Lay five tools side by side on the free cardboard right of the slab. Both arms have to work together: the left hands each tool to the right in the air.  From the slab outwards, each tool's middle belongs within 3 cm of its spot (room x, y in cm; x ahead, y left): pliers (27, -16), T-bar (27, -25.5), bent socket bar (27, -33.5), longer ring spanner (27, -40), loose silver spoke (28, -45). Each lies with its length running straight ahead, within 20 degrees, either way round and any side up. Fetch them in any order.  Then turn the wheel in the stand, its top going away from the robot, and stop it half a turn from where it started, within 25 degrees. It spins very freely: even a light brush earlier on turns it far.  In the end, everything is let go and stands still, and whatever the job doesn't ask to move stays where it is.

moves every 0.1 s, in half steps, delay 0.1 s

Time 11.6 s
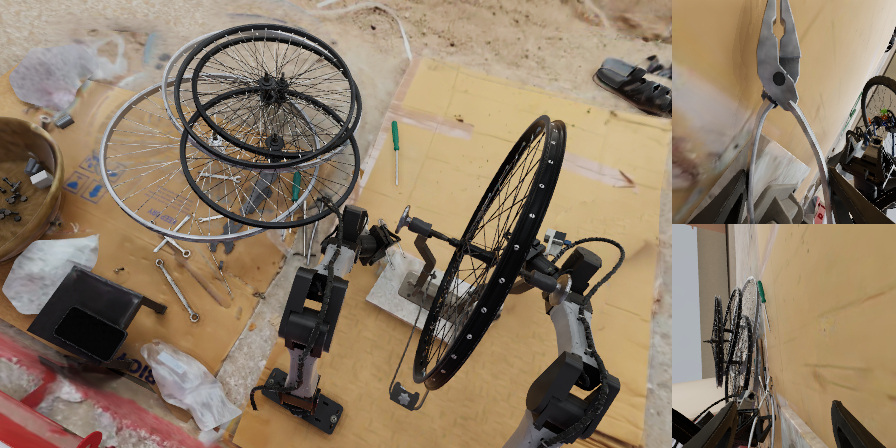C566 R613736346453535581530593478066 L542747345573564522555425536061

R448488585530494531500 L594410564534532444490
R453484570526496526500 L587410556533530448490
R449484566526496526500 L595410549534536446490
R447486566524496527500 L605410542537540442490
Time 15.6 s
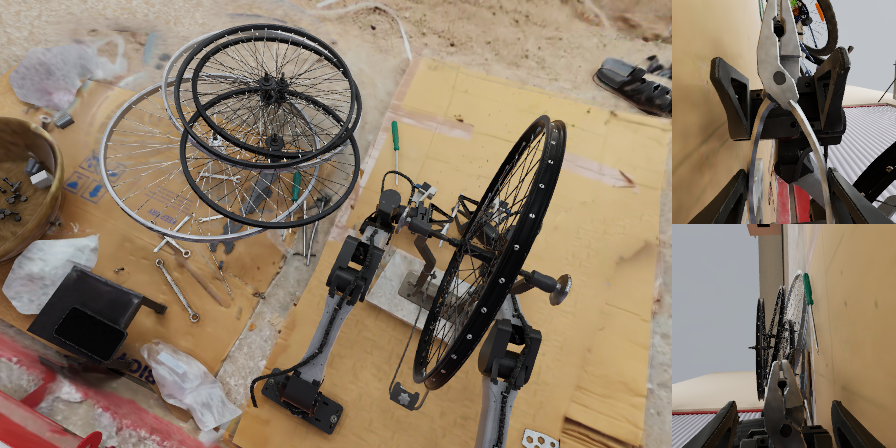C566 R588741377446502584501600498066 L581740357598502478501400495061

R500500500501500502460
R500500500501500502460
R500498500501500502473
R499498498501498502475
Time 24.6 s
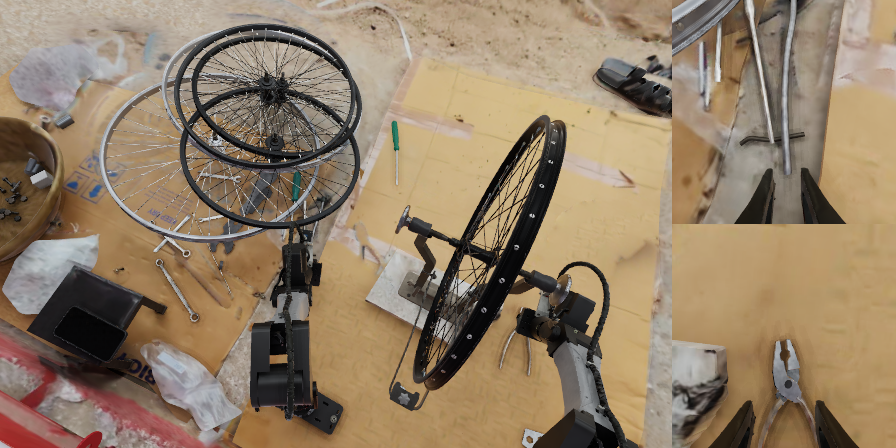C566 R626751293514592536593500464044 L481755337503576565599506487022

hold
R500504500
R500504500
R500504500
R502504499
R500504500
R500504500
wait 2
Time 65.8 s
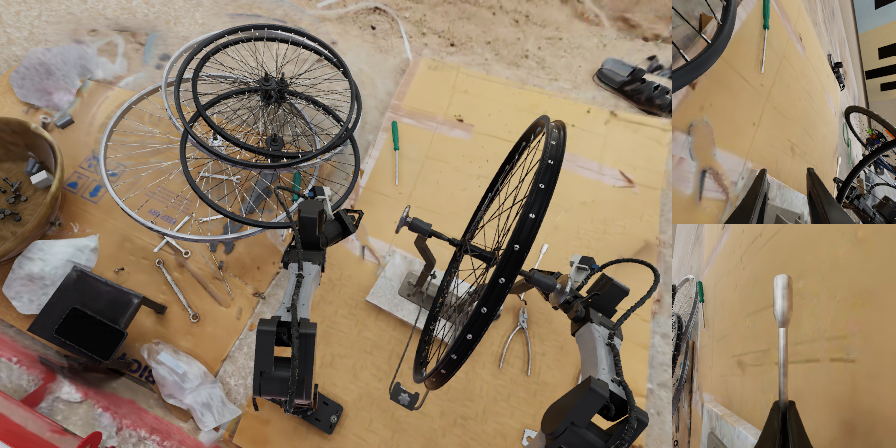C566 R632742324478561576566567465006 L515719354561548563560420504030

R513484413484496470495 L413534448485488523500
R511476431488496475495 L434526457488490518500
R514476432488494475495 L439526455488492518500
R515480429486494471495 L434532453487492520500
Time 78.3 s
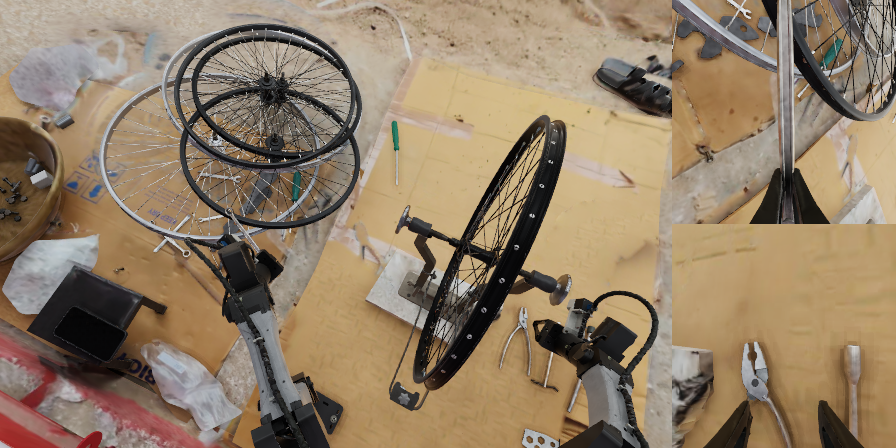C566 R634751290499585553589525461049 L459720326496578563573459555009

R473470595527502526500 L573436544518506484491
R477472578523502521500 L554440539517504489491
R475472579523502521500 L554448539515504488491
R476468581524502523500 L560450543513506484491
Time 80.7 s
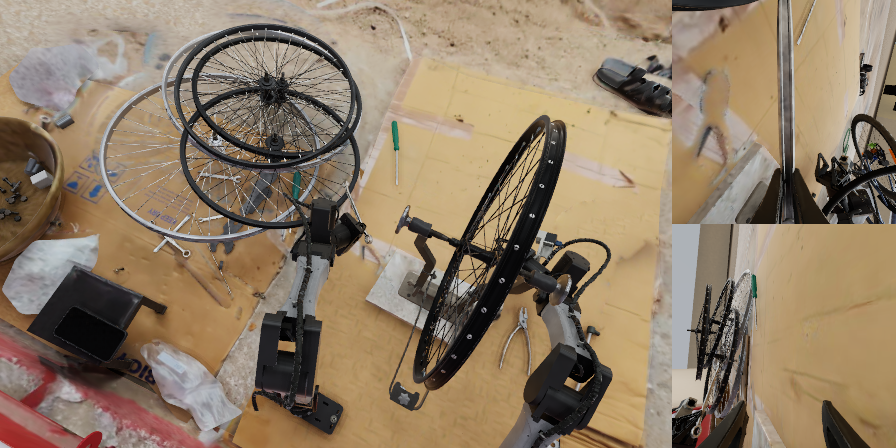C566 R612744346451534581540591486053 L521726350560563550554423534009

R456450569521492531500 L589456566526520468491
R446454564517492532500 L598462562525524466491
R439456558515492533500 L601460559526524464491
R441454551514494531500 L593452556528524463491
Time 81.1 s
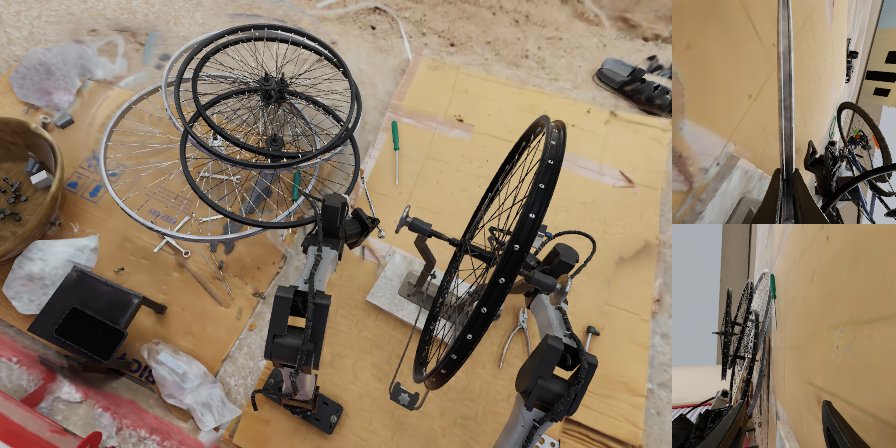C566 R607742354446523581527596491053 L531731356570555545547417530009

R446450547516494528500 L594450553529524460491
R448448542515494526500 L596450548531526460491
R455450537514496525500 L590448544530526462491
R461454531513496521500 L593448530530528462491
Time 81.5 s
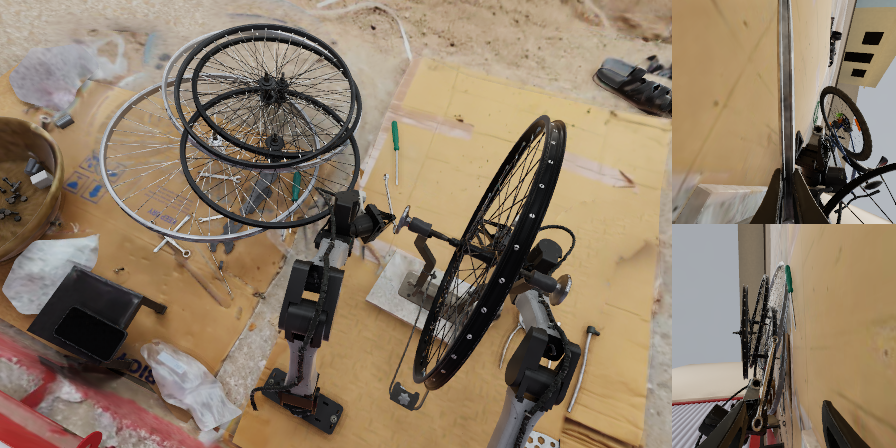C566 R599740359441513580512599493053 L543736361582543538536410524009

R464456527513496516500 L597446522530528462491
R469460525512498515500 L593446517529526465491
R475462523513498510500 L597448505528526467491
R478466520511498506500 L597448494526528468491
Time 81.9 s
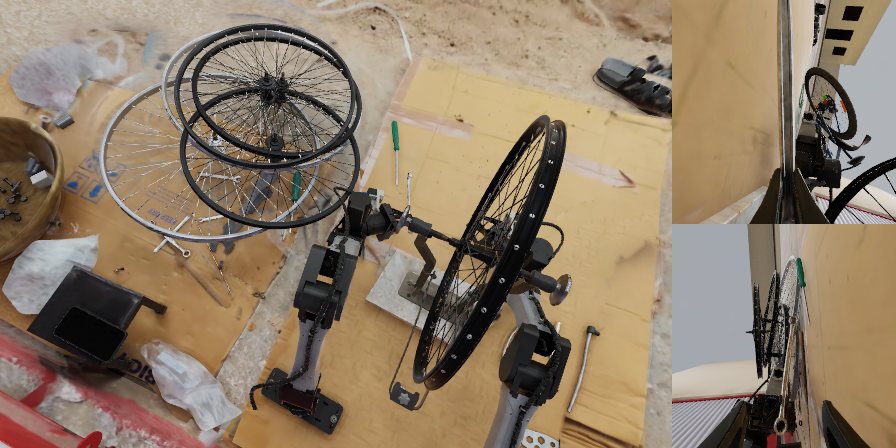C566 R595738362439506579503600494053 L556740362591530529526405518009

R481468518510500504500 L585446492527524470491
R486470514510500503500 L585448488525524471491
R488472513511500500500 L586452483523524471491
R490474513510500498500 L565448491523516476491
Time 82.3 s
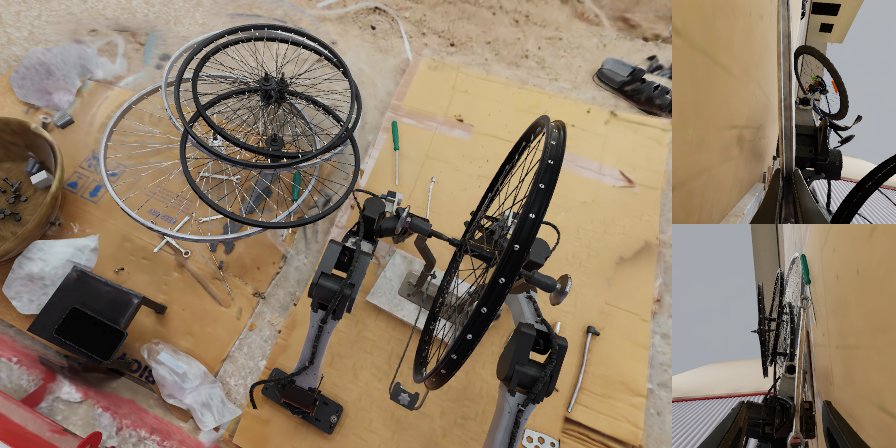C566 R594737363438504579499600494053 L569742359597518517516402512009

R490476513510502498500 L558448490522514479491
R489476511510502498500 L553448492522512480491
R491480510510500498500 L547448499522510480491
R494486507508500499500 L538452502521508483491
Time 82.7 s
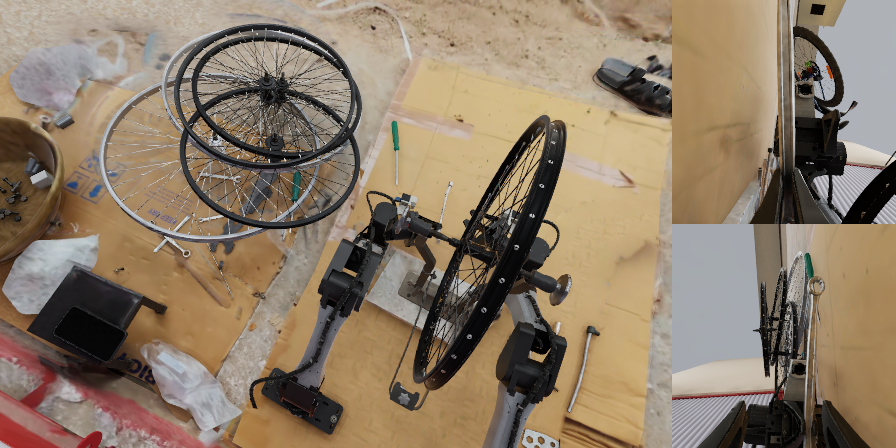C566 R593736364438502578499600496053 L576742356599513511512401510009

R487494516 L526454500518506486491
R478504521 L520452503517504489491
R472508528 L516452507517502489491
R478510520 L514452509517500489491
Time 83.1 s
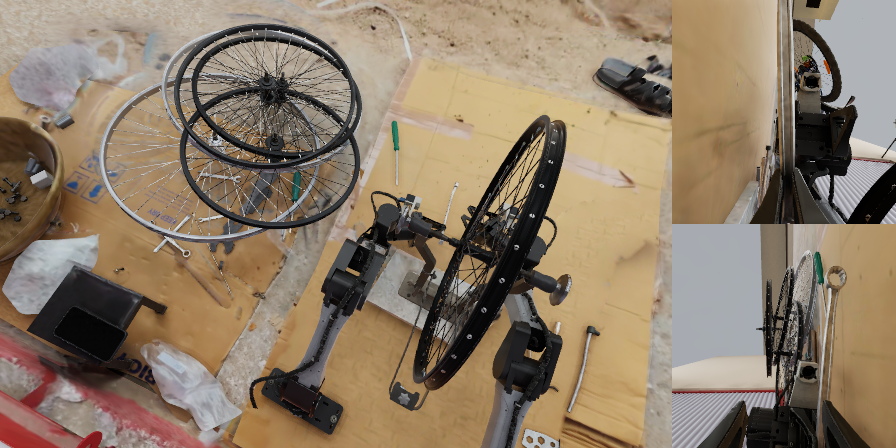C566 R590734366437499578500600501053 L578742355599511509510401509009

R483512517494504500500 L514452509518500491491
R493514516492504501500 L514454509518500491491
R498514516494506500500 L514460507516500492491
R493516516494504500500 L510472504512500493491
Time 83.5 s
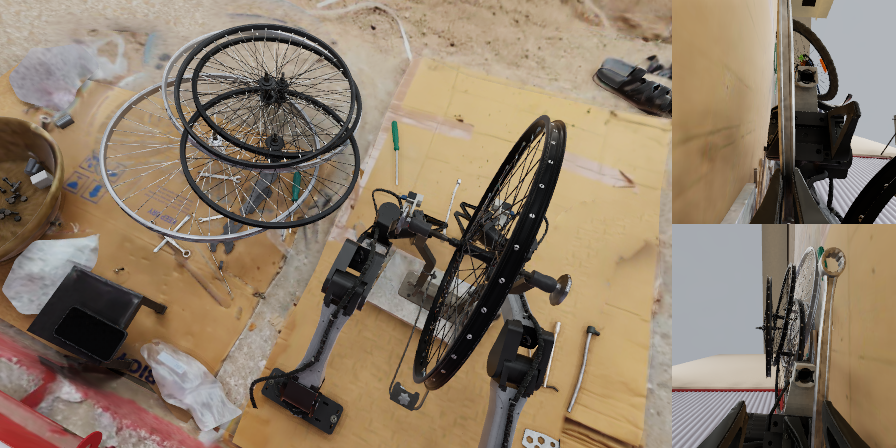C566 R586733369437499578500600502053 L579739356599508508507400506009

R489518515492504501500 L503484503507500497491
R489518515494502500500 L501496502
R490516513494502500500
R496516510494502500500
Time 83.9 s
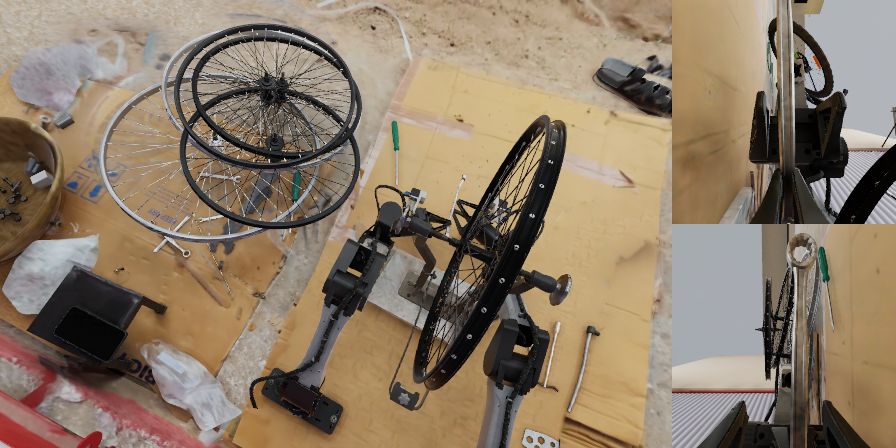C566 R584734371437499578500600502053 L580736356600505508505400501009

R500516506494504500500
R503514503494504500500
R505514502494504500500
R504514500494502500500
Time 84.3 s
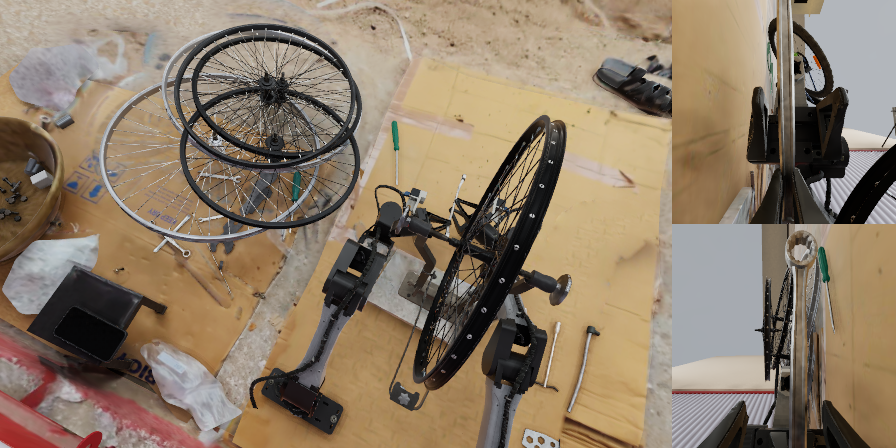C566 R583734372438499578500600502053 L580736356600505508505400501009

R503514501494502500500
R503512501
R502510499
R502506499
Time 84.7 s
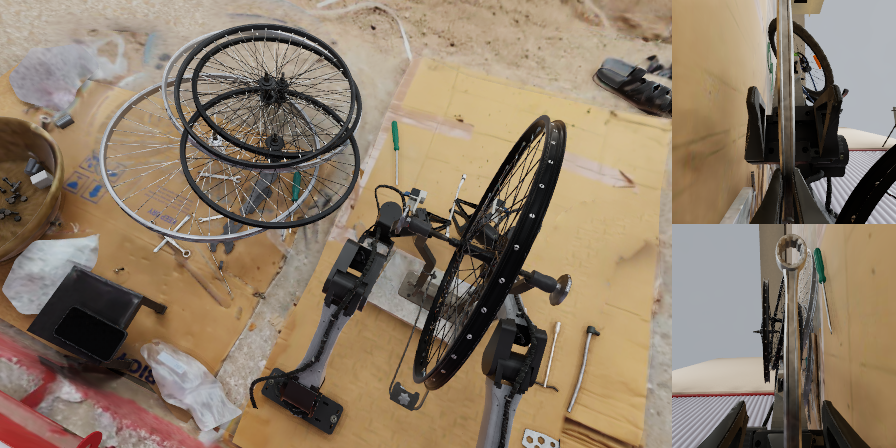C566 R584735372438500579500600499053 L580736356600505508505400501009

R502504499
hold
hold
hold
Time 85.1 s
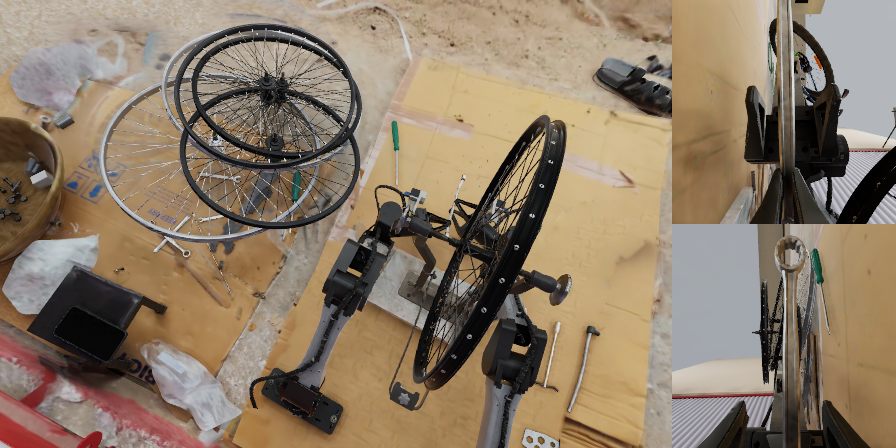C566 R584736372438501579500600499053 L580737356600506508506400501009

hold
R499500498500500500460
R499502498500500500460
R500500500500500500465
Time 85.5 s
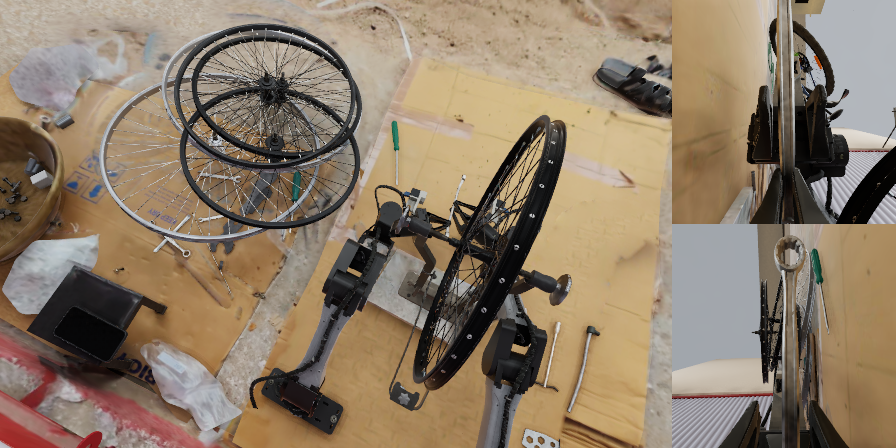C566 R584737372438502579500600498015 L580737356600506508506400501009

R500494500502500499486
R500492500503500501489
R500492500503500501489
R500492500503500501489
R500492500 L500498500500500500526
R500492500 L500500500500500500526
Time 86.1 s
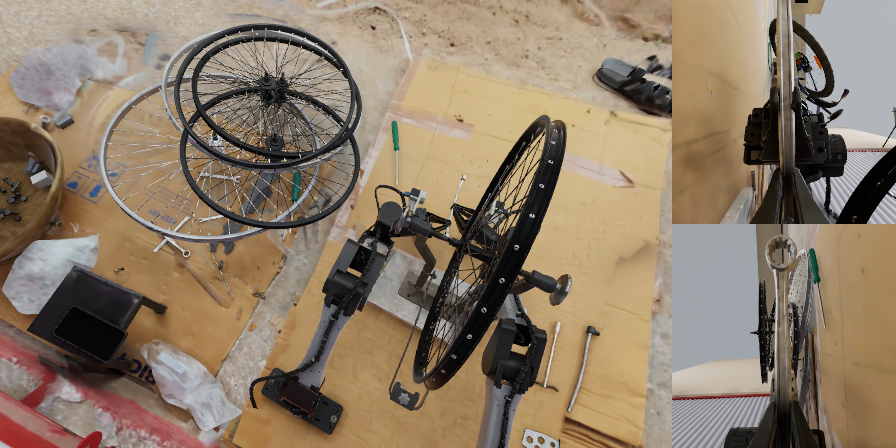C566 R584737372438502579500600498011 L580737356600506508505400501012

R500492500 L500498500500500500520
R500492500
R500492500
R500494500
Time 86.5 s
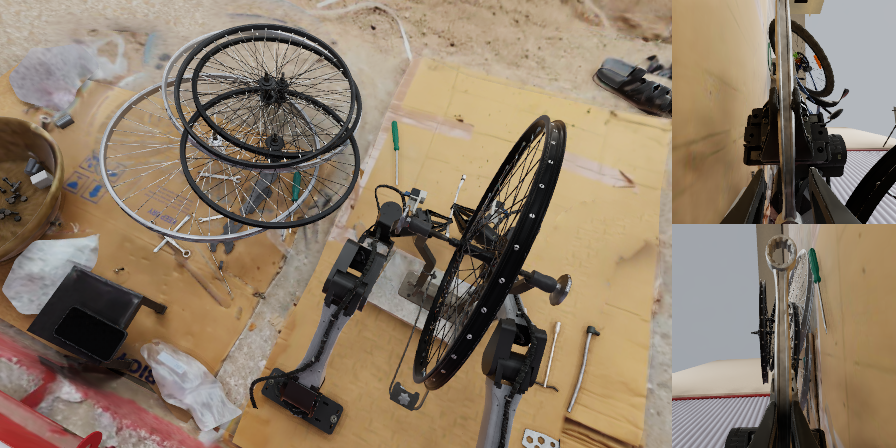C566 R584737372438501579499600498011 L580736356600505508505400500034

R527496487500502496490 L475494508498496501500
R554494474499502492490 L449490514501494502500
R572490465499502487490 L429486517501492504500
R573464471503502486490 L436482517501494504500
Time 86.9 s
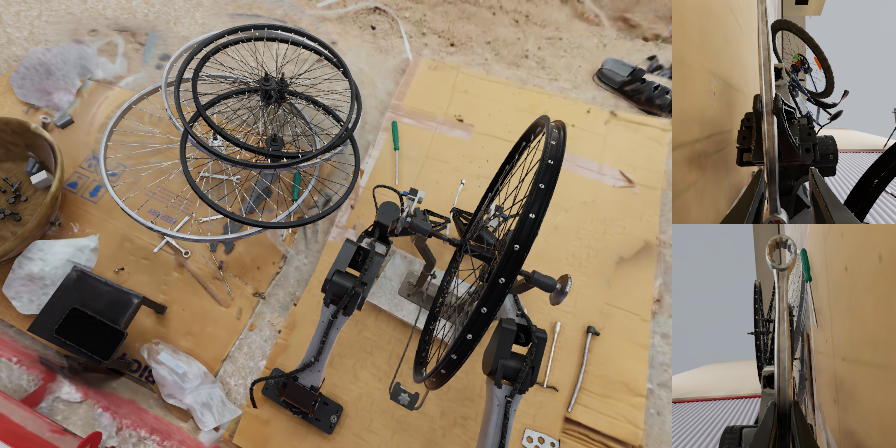C566 R586742370439504579499600494011 L577737357599506510506400501034

R580436475507504480490 L445468518505490507496
R575416477509502475490 L456460513506486510500
R575410472509500468490 L454458514506482515500
R554418479509498473490 L464470512503484514500
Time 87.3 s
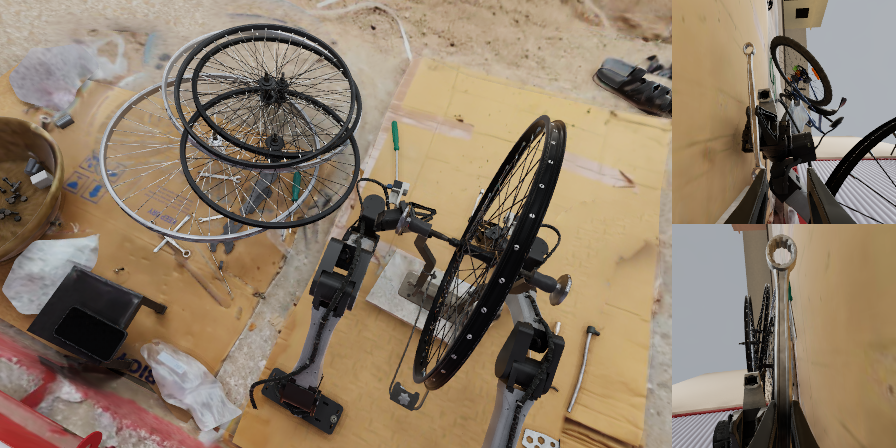C566 R601744365444511582507599491011 L568729361598508517509400495031

R559432470504500473490 L454478518502480516500
R564444462502500473490 L445490518499476520500
R570446455499500470490 L437492514498474522500
R554444463501498476490 L452494510498480518500
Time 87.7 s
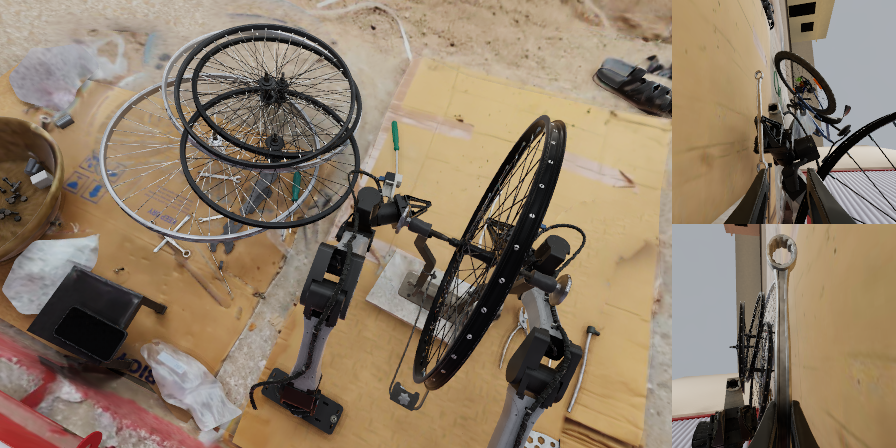C566 R611742361449519584518598489011 L561723364595513527516402492031

R553442455500498474490 L448496504497480520495
R550442448500498472490 L441508493494480524495
R557442437496500469490 L428512488491478527500
R545440450499498475490 L441510491494482522500
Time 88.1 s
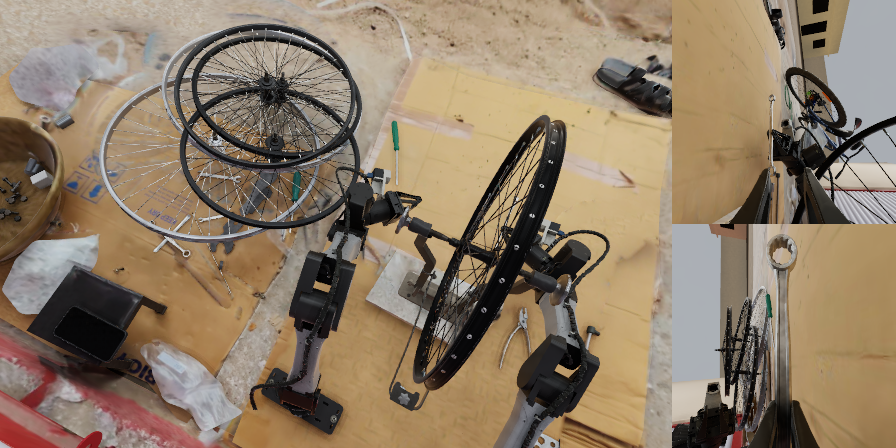C566 R619743356452526584526595485011 L555719365591519536524403491026

R549446444499500475490 L438514486494482524500
R548454436496500474490 L434526475491484527500
R548460425493500471490 L420532465488482530500
R538456438497500475490 L434524475490484523500
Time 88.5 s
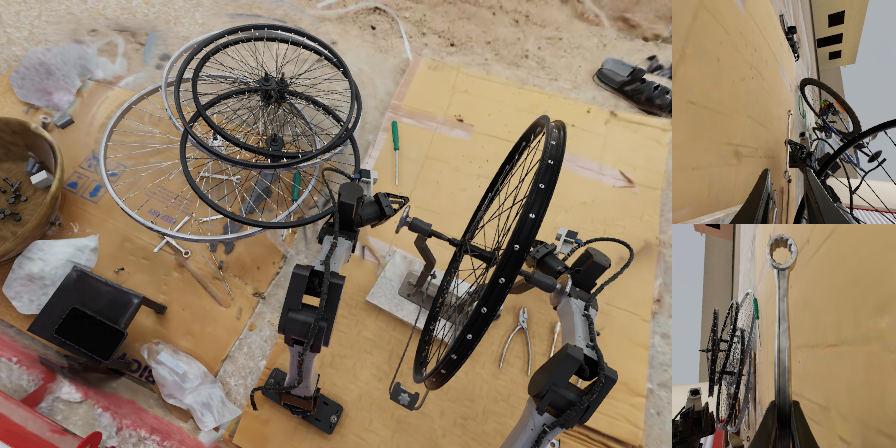C566 R629743346458536583537590479011 L544718363584530545536407493026

R539454435496500474490 L433524473490486523500
R537458430493498472490 L429532468489486526500
R539462418490498470490 L417538460486484529500
R529460433494498474490 L432532464488486524500
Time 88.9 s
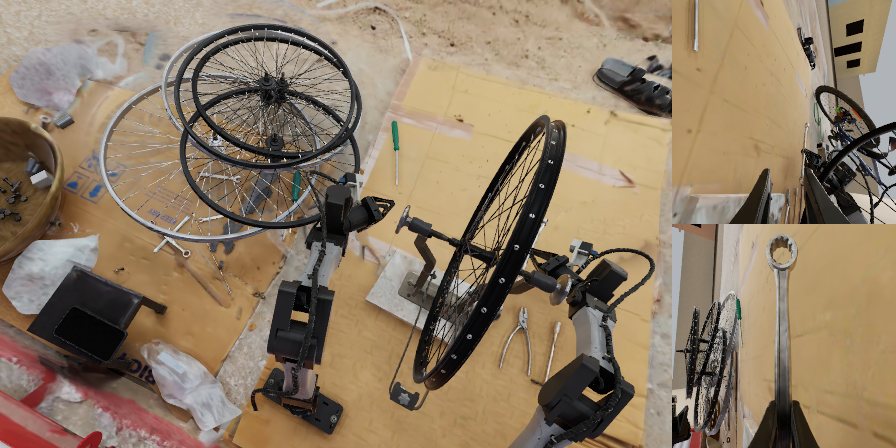C566 R635743338464544582546585475011 L535717360578537550545411496026

R530462428492498475490 L431530463488488524500
R528466424492496473490 L428536460486488525500
R528470414488496470490 L413540455482486526500
R523466428490496476490 L431536461483488522500
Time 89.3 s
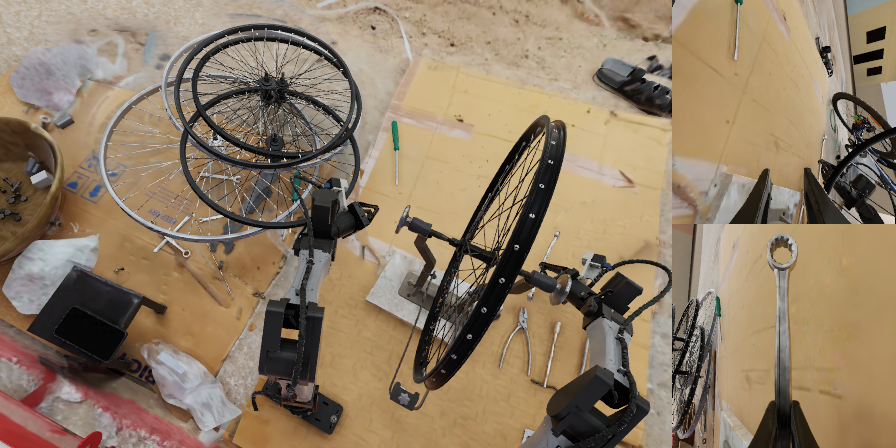C566 R641745328471553580555577469011 L525717357570546555555416500026

R526466425490496476490 L434538457483490522500
R526468423490494474490 L430542453483490522500
R524476409487494473490 L417544447482488524500
R518472426489494478490 L430538454482490520500
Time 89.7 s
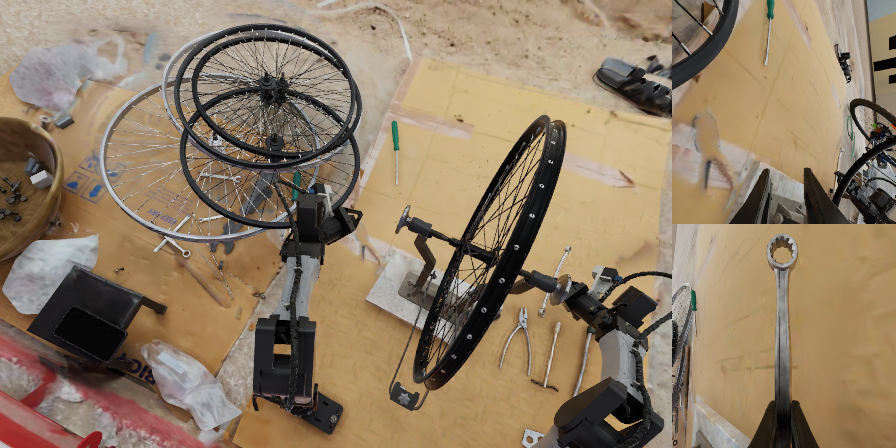C566 R647747316479562575565567463011 L512719353560555558564423507026

R520470425489494477490 L435538455482490520500
R521470423488492475490 L433542449483490522500
R520474410485492474490 L418544446481488523500
R517472424487494479490 L435540450482492520500
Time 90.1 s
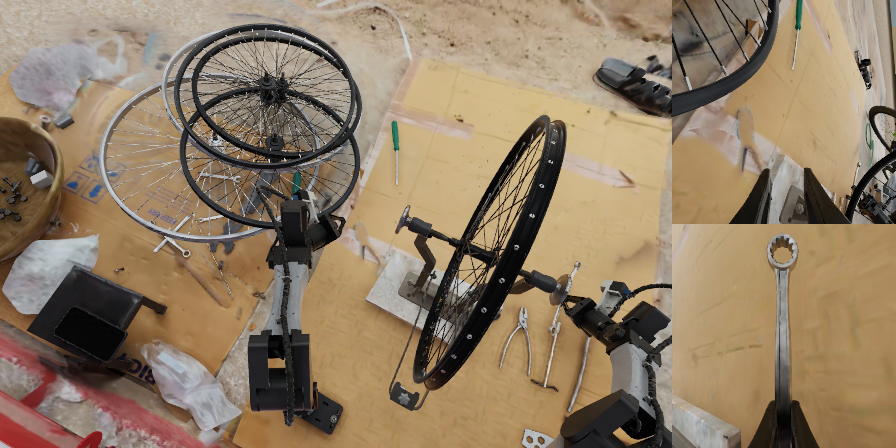C566 R652748307485569571571557459011 L503720349552561560569429512026

R519472424487494479490 L436540452482492520500
R518476422485492478490 L434544449480492521500
R518478411482492477490 L420544444478490521500
R513474424486494482490 L437540450481492516500
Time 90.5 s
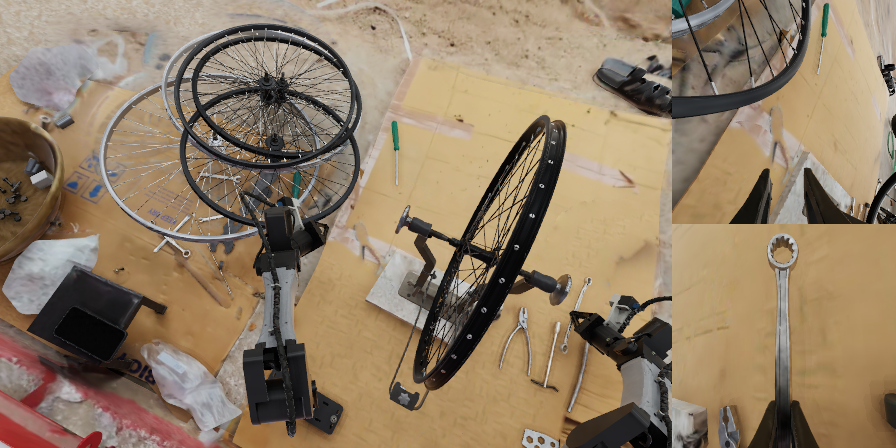C566 R657750296493575565577545456011 L492722346542568561575437519026

R517474422486494482490 L441542448481494516500
R518476420486492480490 L440546446480494519500
R520480410482492477490 L425548441478490521500
R513478424484492482490 L441542448481492516500
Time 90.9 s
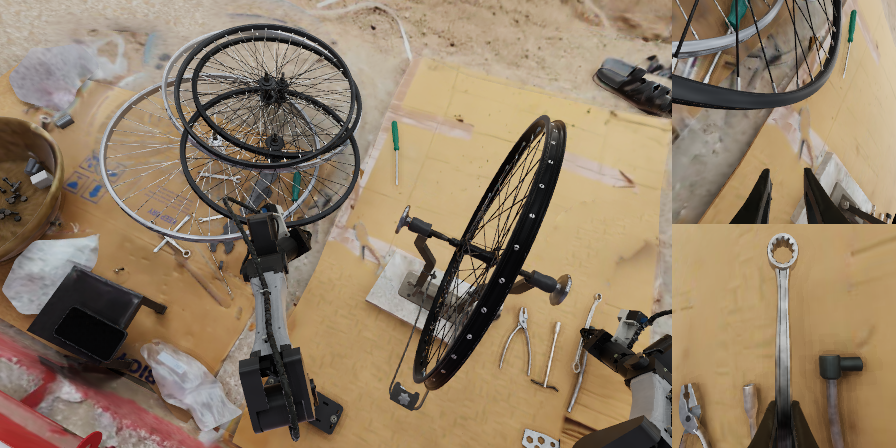C566 R662752285501581559582533453011 L480724342532573560580445525026

R514478426484492482490 L443544449479494517500
R515478425484492481490 L441546448479494517500
R517482412481492480490 L427550445476492520500
R514478428484492482490 L444544451478494515500
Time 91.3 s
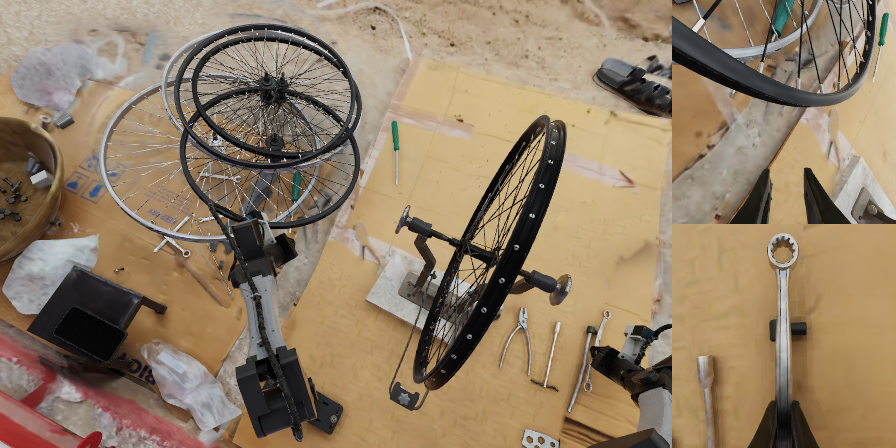C566 R667754273508585552585521452011 L470727338521578558584455531026

R520478430486492482490 L445548453475494514500
R520480432486492480490 L440554453475494514500
R519484424485492478490 L425560452474492517500
R514480438489492483490 L445554459477494511500
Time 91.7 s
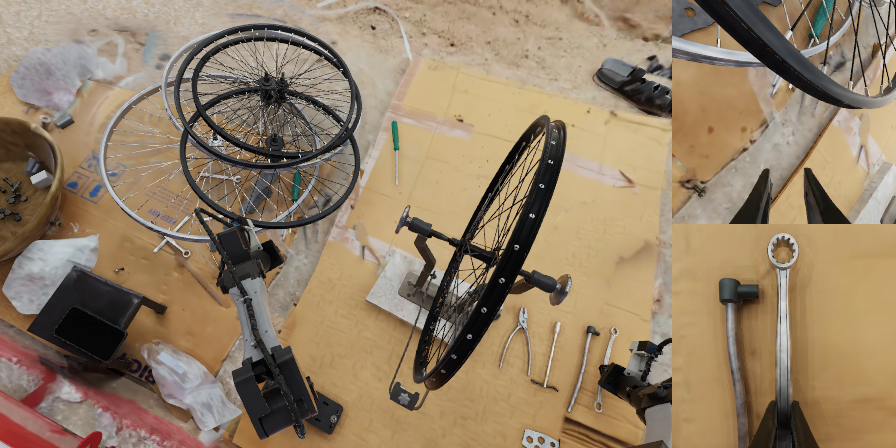C566 R671757262515588544587510452011 L459730334511583555586465537026

R510484460493494488490 L448556460475496512500
R503488481496492491490 L444558462474494515500
R497500488500494494490 L428562460472492517500
R494498490499494496490 L446552466477494511500
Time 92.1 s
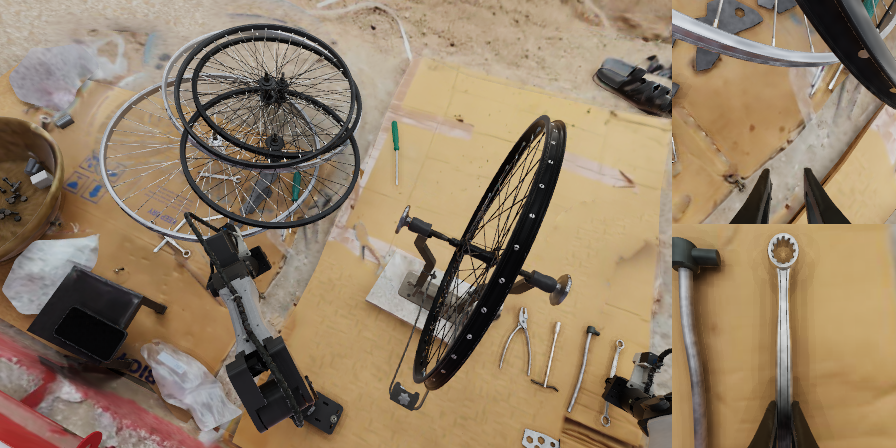C566 R674759256520589540588502452011 L449736330501587549587475542026

R493500492 L444548473479496513500
R495500493 L437548478480496514500
R491508495 L423556479477494518500
R489508494 L443548480479494513500
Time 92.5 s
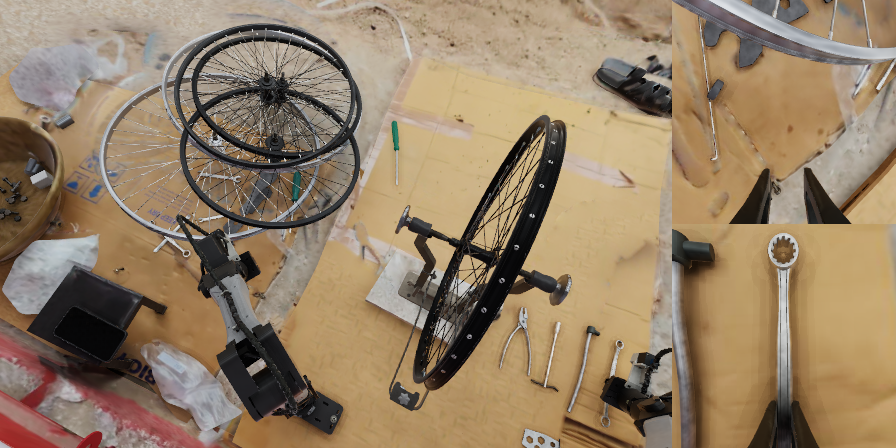C566 R675760256523589540588499453011 L439742327493591542588486546026

R486506493500498506490 L443548480480494514500
R486504493500498506490 L436548480480494514500
R484506493499498509490 L427554477479492517500
R484504491499498509490 L440550479481494512500
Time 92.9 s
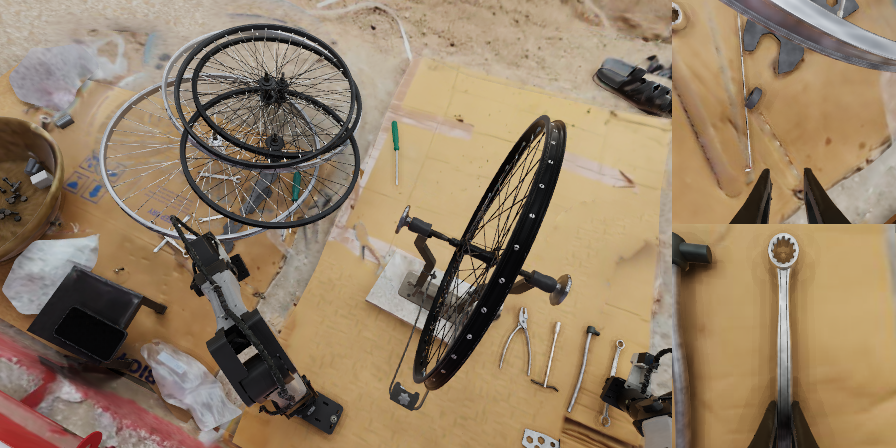C566 R675760256524588541588498453011 L430748326484592535587496549026

R484504491499498509490 L467536481486496508500
R484504491499498509490 L486522486490498502500
R485504495500498506490 L496516489491498499500
R487502499500498506490 L499516487492498497500
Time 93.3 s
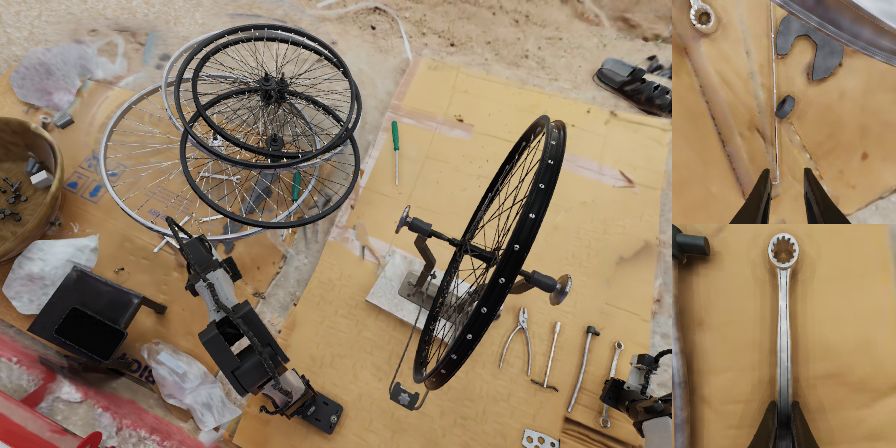C566 R674761255523589540588499453011 L424751325479592532587503550026

R490500502501498504520 L501520487492498497500
R490500502501498504520 L504522483491498495500
R492500501501498504516 L505520485491498495500
R496500500 L504516488492498497500
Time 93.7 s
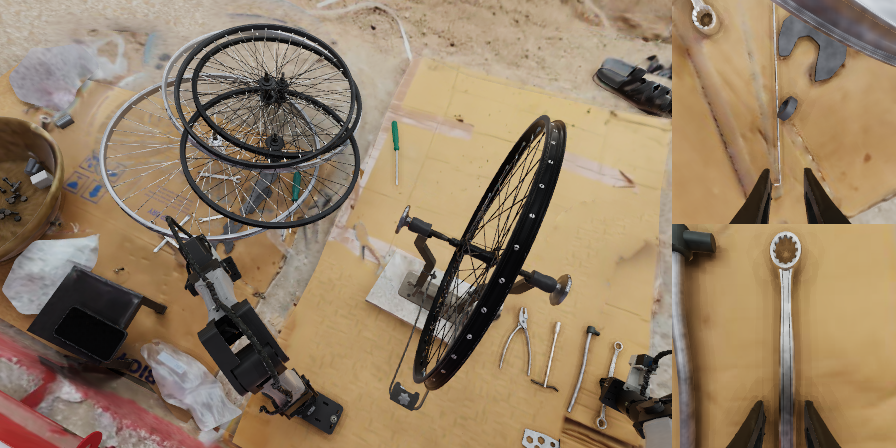C566 R674761255521589541589500454030 L423751325479593531586503550026

L504508490495498498500
L505504491
R497482499 L504502494
R497468499 L505502496
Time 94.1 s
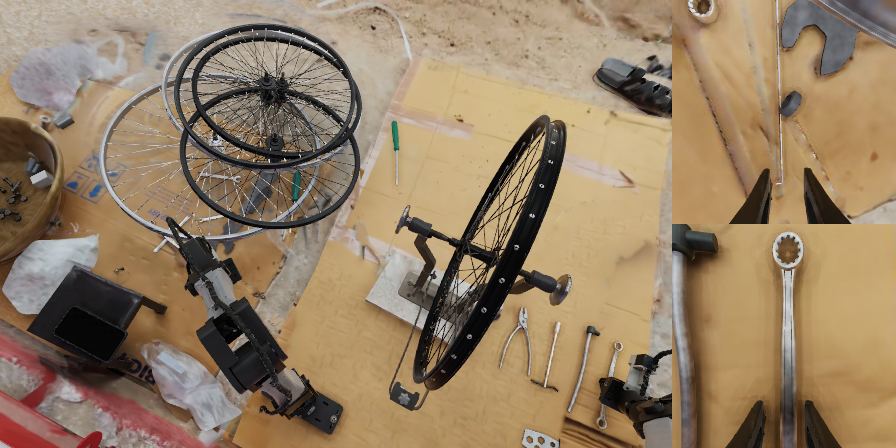C566 R673761255521589541589500454030 L423753324479593529586504550026

R497458499 L503500497
R503450501
R512442504502500493500
R517440506503500490500
